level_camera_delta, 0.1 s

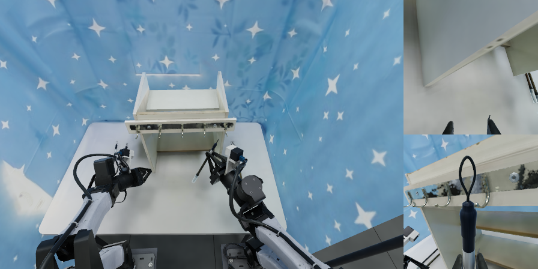R 32 567 397, -57 -16 80, 76 26 59, 10. L -223 726 419, 52 54 67, 80 -57 -16, 28. Camera 849, 0 76 65, 100 -1 0

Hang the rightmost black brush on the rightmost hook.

R527513499503536483490 L434507534493489539501
